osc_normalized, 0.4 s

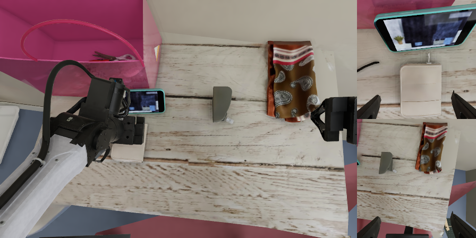R 278 -253 311, 46 6 -88, 10 -100 -1, 92. L 316 175 89, 39 -1 -92, -3 -100 0, 92. Camera 103 16 701, 37 2 -93, 5 -100 0

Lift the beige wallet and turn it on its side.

[0.000, 0.000, 0.000, 0.000, 0.000, 0.000, -1.00, -0.007, -0.022, -0.061, 0.000, 0.000, 0.000, -1.00]
